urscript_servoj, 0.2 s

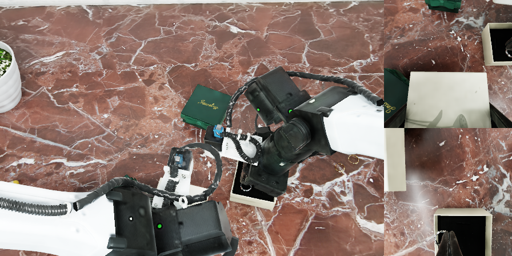R joints 34 83 45 -36 -14 -38, 209 -114 62, 6 35 -93, 96 -27 -3, 2. L joints -80 92 50 -30 -36 -60, 147 11 76, 61 -15 -78, -25 -97 -1, 88. Camera -119 -12 727, 55 0 -83, -1 -100 0
servoj([0.5920, 1.4548, 0.7860, -0.6289, -0.2505, -0.6685]) # right
rq_move(249) # right
servoj([-1.3974, 1.6010, 0.8664, -0.5202, -0.6314, -1.0472]) # left
rq_move(20) # left

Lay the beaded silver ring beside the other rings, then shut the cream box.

servoj([0.5922, 1.4227, 0.7979, -0.6193, -0.2699, -0.6717]) # right
rq_move(255) # right
rq_move(26) # left
